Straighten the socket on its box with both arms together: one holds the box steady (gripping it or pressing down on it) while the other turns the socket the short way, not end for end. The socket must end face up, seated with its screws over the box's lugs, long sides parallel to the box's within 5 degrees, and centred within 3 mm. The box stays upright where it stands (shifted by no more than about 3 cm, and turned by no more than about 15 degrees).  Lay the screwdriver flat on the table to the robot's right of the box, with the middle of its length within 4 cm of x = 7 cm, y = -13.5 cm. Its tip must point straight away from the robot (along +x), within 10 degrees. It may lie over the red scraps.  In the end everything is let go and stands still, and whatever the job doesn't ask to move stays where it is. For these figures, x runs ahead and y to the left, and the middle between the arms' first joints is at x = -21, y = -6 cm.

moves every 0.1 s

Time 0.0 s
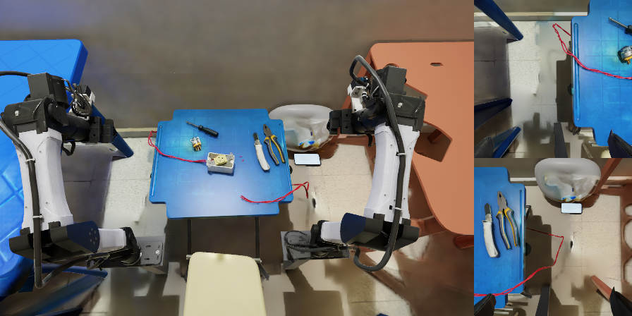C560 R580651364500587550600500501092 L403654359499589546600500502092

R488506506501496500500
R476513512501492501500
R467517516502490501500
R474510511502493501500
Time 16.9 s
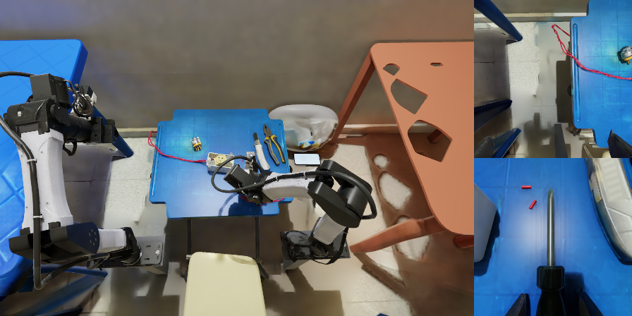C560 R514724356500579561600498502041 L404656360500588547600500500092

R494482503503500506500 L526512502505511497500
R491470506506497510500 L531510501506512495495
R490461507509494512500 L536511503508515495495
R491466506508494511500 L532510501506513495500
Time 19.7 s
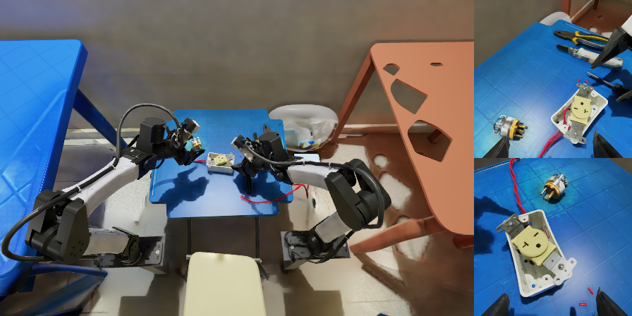C560 R501708369430559541549497587069 L470690373567555550559502419066

R486490503506479503511 L529518493502515497500
R486491502506479503511 L529514495504515496500
R486491504506480503506 L530515495504516497500
R489491502504484503500 L521512492501512498500
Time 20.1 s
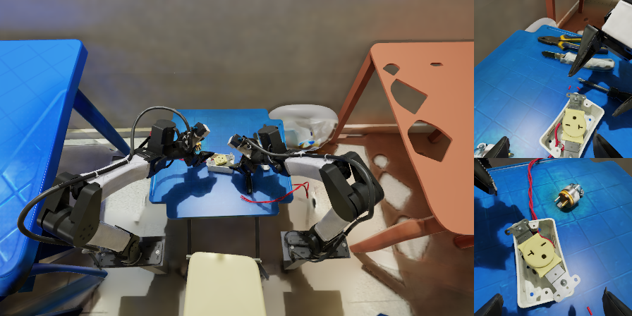C560 R499708371425558531534494594079 L478695374573552544549504413066

R490491502504486504512 L518509493501511498494
R491491502504487504512 L518504495503510497494
R492493502503488503506 L518506495503510497500
R493493502503489503500 L517504495502509497500
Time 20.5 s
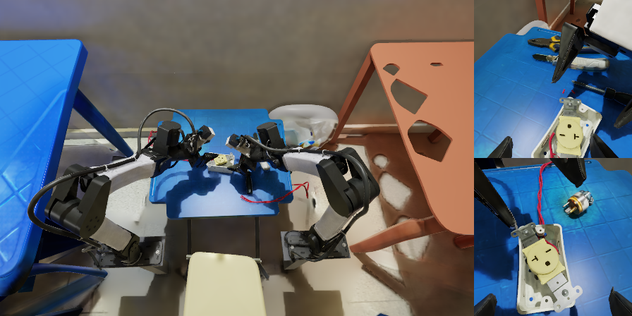C560 R497707371422557525525492597090 L482698374577550540544505410061

R493492503503490504500 L515503495502509498500
R494492503502491504500 L514502496502508498500
R494493502502492504500 L514499497503508497500
R495493502502492504500 L515498498503508497500
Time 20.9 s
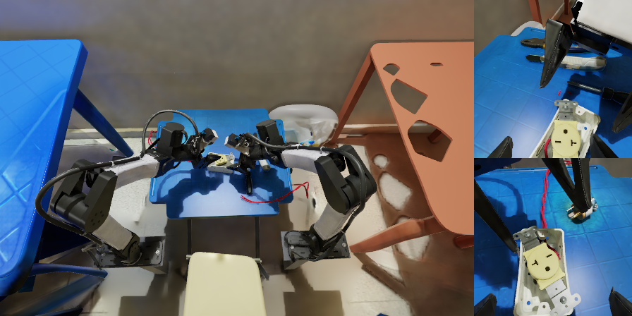C560 R496707372420557521519490598090 L484700374578550537540506409061

R495493502502493503500 L514497498503507497500
R496493502501494503500 L511495499502506497500
R497493502501495504500 L509491499502505497500
R497494501500496504500 L508491499502505497500
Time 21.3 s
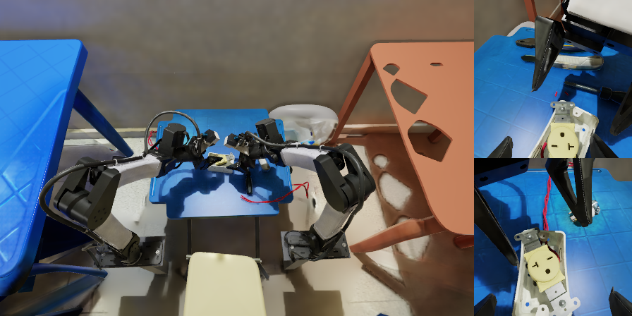C560 R495707372420556519516489598090 L486702374579549536538506408061

R498494501500497504500 L508491500502504497500
R497494501500498503500 L508491500502504497500
R498496501 L507491501502503498500
R499498501 L505492501502503498500
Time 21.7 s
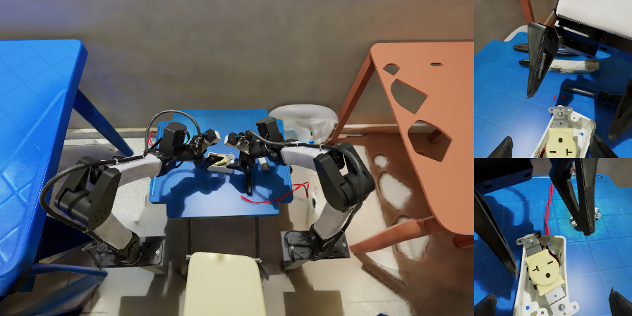C560 R495705372418554517514490599090 L487700374581548534536506407061

L503495501
hold
hold
hold
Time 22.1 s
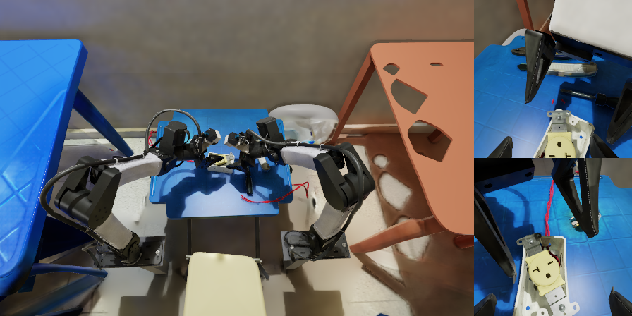C560 R494705372418554517514490599090 L488699373582547533534507406061

hold
R502509499499500499500 L501507500499499501500
R503519498497500498500 L503514498497499502500
R504527496494500497500 L502521497495499503500
R504529494493500496500 L500523498494499504500
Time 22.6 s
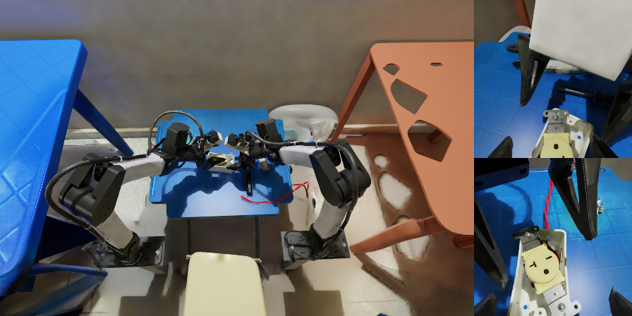C560 R495710372419556516514492599090 L489703373582548531533505406061

R503524493493500497500 L498521499495498503500
R503520493494500497500 L497518499496498503500
R503517493495500498500 L497515499496498503500
R503515493496500498500 L497514499496498503500
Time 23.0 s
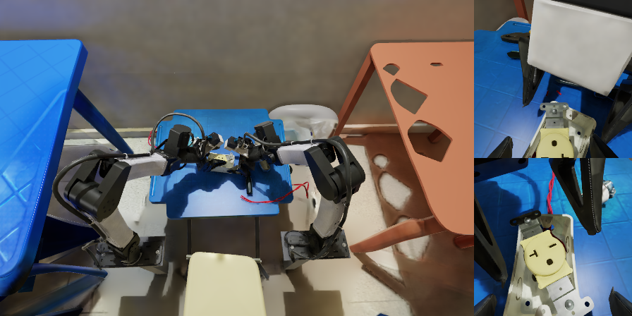C560 R495715372420558513514497599090 L489707373581551529533502406061

R503514493496500498500 L497514499496498503500
R503512493496500498500 L497511499497498502500
R503512493496500498500 L497510499497498502500
R503513493496500498500 L497510499497498502500
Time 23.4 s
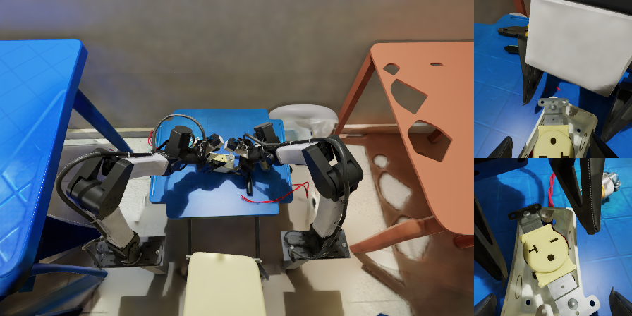C560 R495718372421560512514498599090 L489710373580552528533501405061

R503514493496500498500 L497511498497498502500
R503511493497500498500 L497509499497498502500
R502508494 L497507499498498502500
R502506494 L497506499
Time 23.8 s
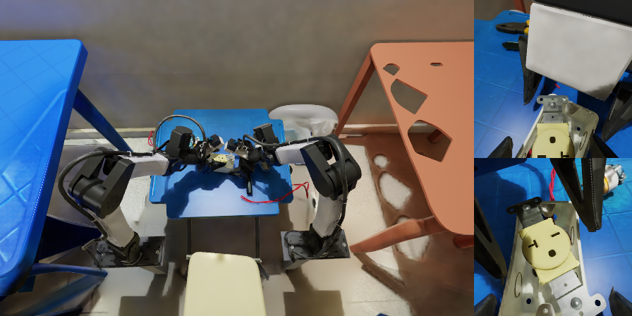C560 R496719371421560511514500599090 L489711373580553528533500406061

R502506494 L497505499
R502506494 L497506499
R502506494 L497505499
R502506494 L497506499
R502506494 L498505499
R502505495 L498505498
R501503497 L498505498
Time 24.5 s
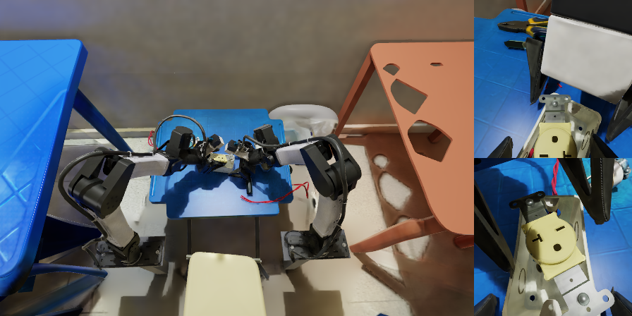C560 R496720370421561510514501599090 L488711373579554529534500406061

R501502499 L498504497
L498504497
L499503497
L499503497
L499502498
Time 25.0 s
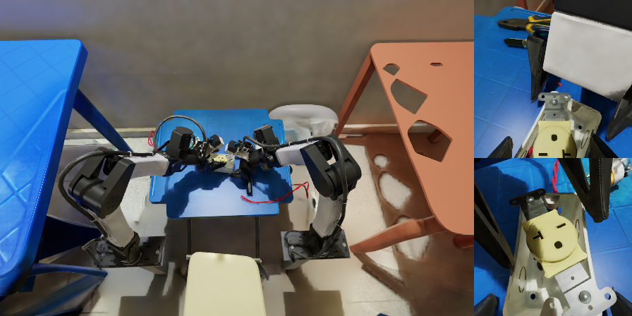C560 R496721370422561510514501599090 L488712373579554529534499406061

L499502499
hold
hold
hold
R500500500499500500460 L500500500500500500467
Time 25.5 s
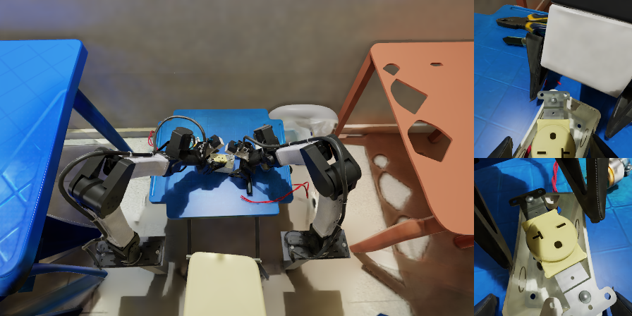C560 R496721370422561511514501599080 L488712372579555528534499406052

R500500500500500500460 L500500500500500500467
R500500500500500500480 L500500500500500500485
R500500500500500500492 L500500500500500500494
R500500500500500500492 L500500500500500500494
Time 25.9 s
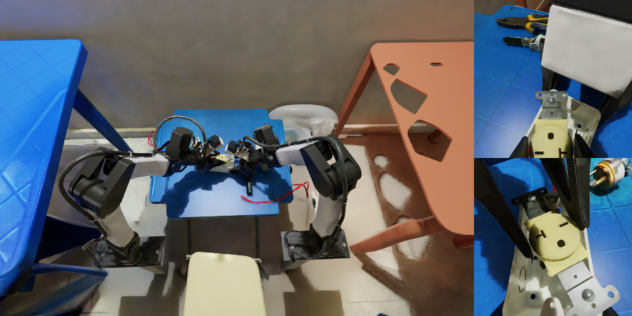C560 R496721370422561510514501599058 L488712372579555528534499406035

R500500500500500500492 L500500500500500500494
L500499500500503500504
L500497500500505500500
L500497500500508500500
L502496500500511499500
L501497501501513498500
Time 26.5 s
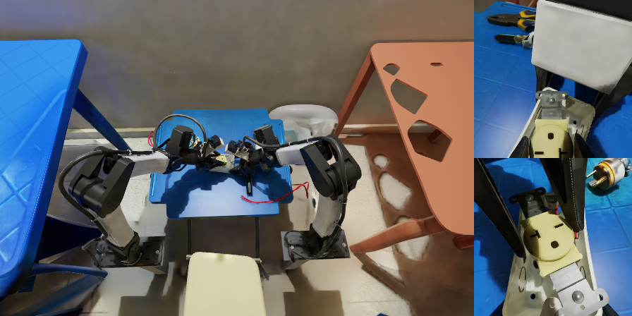C560 R496721370422561510514501599058 L488712371580556522529497404035

L502496502502514498500
L502496502503515498500
L501496503504515498500
L502496502504516497500
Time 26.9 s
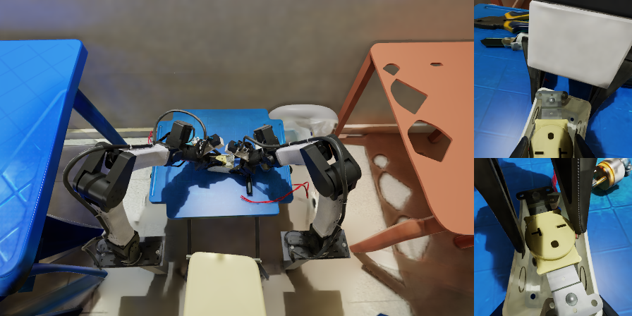C560 R496721370422561510514501599058 L488712371582556512516496401035

L502496501503517497500
L502496501503516497500
L503495502504516497500
L503495502505515496500
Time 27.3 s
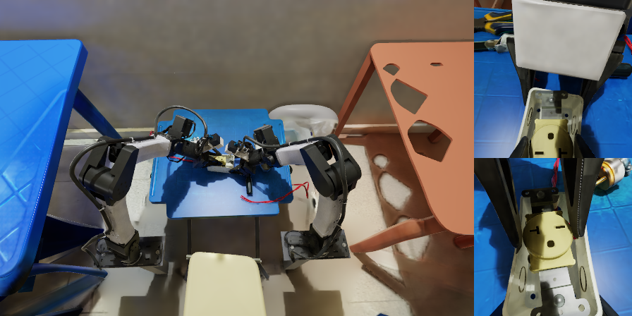C560 R496721370422561510514501599058 L488713371582557499502494400035

L503495503506514496500
L502496503505513496500
L502497505505511496500
L502496506505508496500
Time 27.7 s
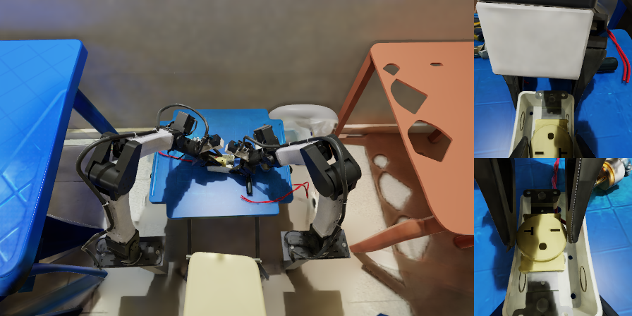C560 R496721370422561510514501599058 L488713370582556489491494401035

L502497507505505496500
L501497507504503497500
L501496508503501497500
L501496508503501498500
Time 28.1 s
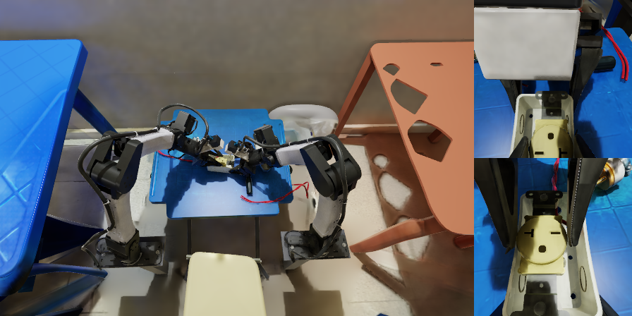C560 R496721370422561510514501599058 L488713370583555488488496401035

L500497507
L500497506
L500497506
L500497506
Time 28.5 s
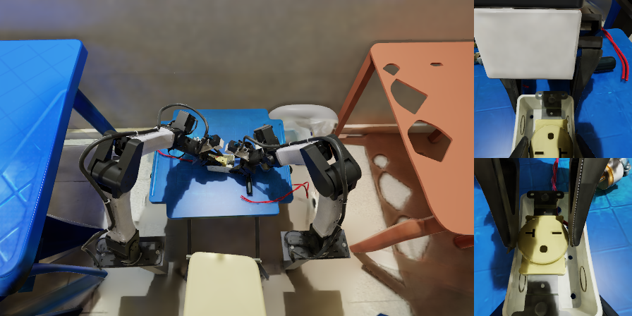C560 R496721370422561511514501599058 L489712370583554487487497401035

L499497505
L499497503
L501497500
L501497499
L501497499
L501497499
L501497499
L501497499
L501497499
L501497499
L501497499
L501497499
L501499500
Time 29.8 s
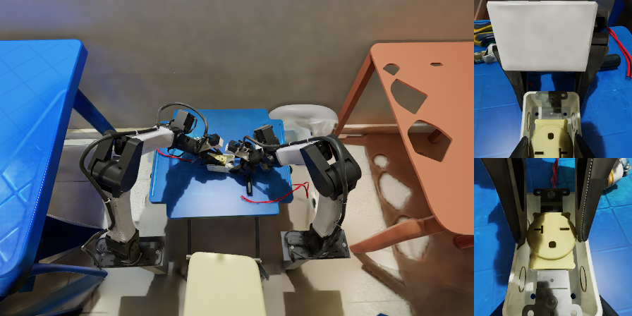C560 R496721370422561511514501599059 L488713372583555489487498401035

L501500501
hold
L501499500
hold
hold
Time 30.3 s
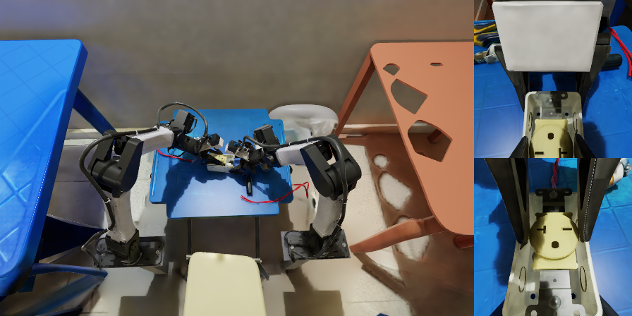C560 R496721370422561511514500599059 L488713372583555489488499401035

hold
hold
L501500500
hold
L501499499
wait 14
L500499500
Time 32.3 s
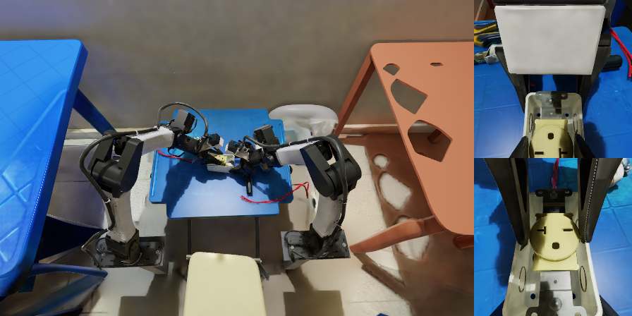C560 R496721370422561511514501599059 L488712372583555489488499401035

L500500500500501500514
L500500500500501500510
L500500500500501500505
hold
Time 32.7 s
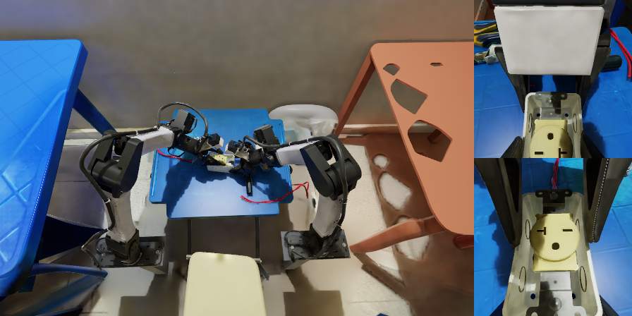C560 R496721370422561511514501599059 L488712372583554489488498401045

hold
hold
R500500500500500500516 L500497501501500499500
R500500500500500500516 L500493500502500499500
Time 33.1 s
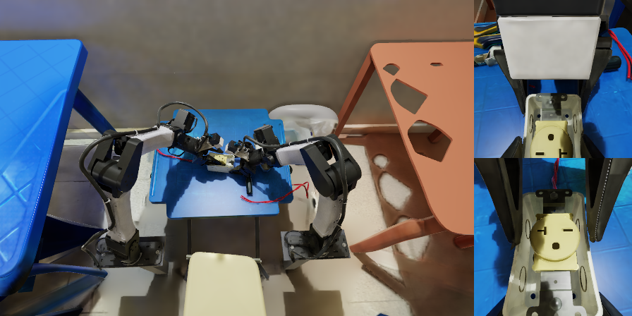C560 R496721370422561511514501599068 L488712372583554489487499401045

R499495501501500501516 L500487501504500499507
R499491502502500501507 L501481501505500498507
R499482503504500502500 L497476502507500497516
R499473505507500504500 L494475502507500497513
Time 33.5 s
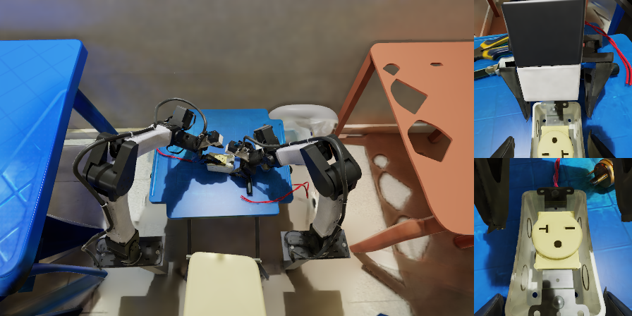C560 R497720370422562510514501599079 L489705372585553492487505401061

R505462506511500505500 L486473503508500497517
R511455505513499506500 L480472504508500498512
R521457504514500505500 L473473508509499498506
R526460502514499504500 L471474510511499498500
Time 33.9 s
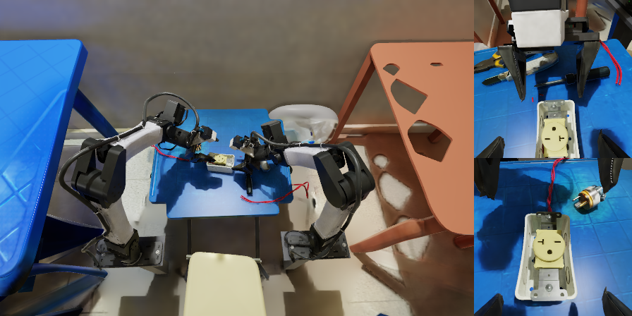C560 R501709371419556516515493599079 L483697372585552494486512402075

R519473501511499502500 L480483508509499498500
R509482501508498502500 L489492506506500498500
R502491500505498501500 L495499504
R502493500504499501500 L495501504
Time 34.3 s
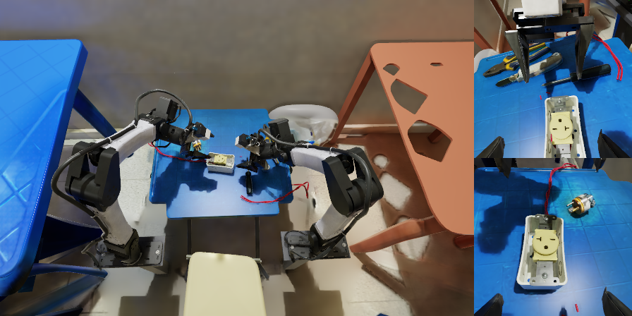C560 R503705371418554518514488598079 L481693373586551497486519403075

R502493501504500500500 L495501504
R502493501504500500500 L495502504
R502493502504500500500 L496502503
R502495502 L498502502
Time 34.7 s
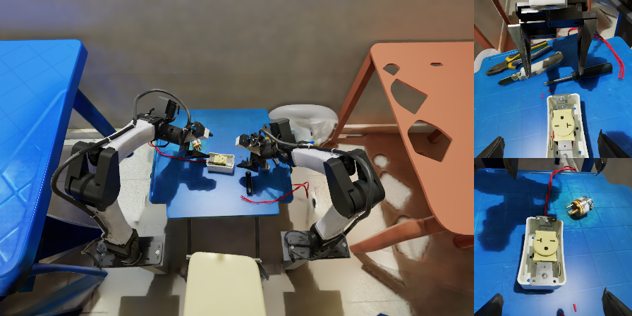C560 R504704371418553519514486598079 L479693374586550498487519403075

R501498501 L499502501
hold
hold
hold
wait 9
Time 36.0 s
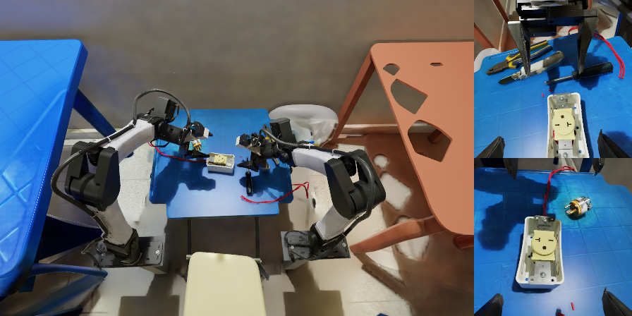C560 R504704371418553520514485598079 L479693374586550498487519403075

hold
hold
hold
hold
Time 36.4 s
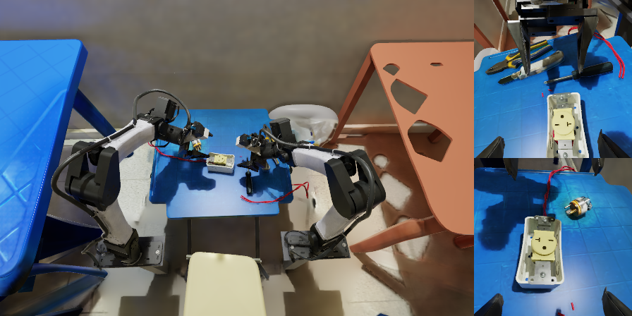C560 R504704371418553520514485598079 L479693374586550498487519403075

hold
hold
hold
hold
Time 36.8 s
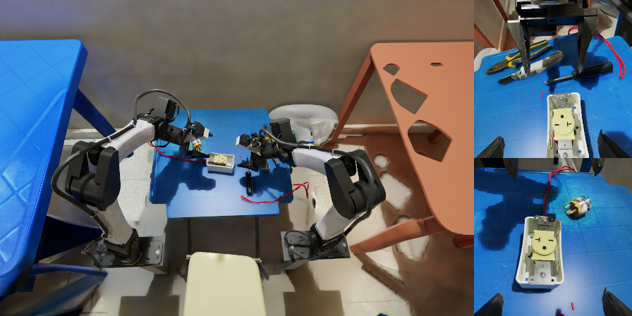C560 R504704371418553520514485598079 L479693374586550498487519403075

done
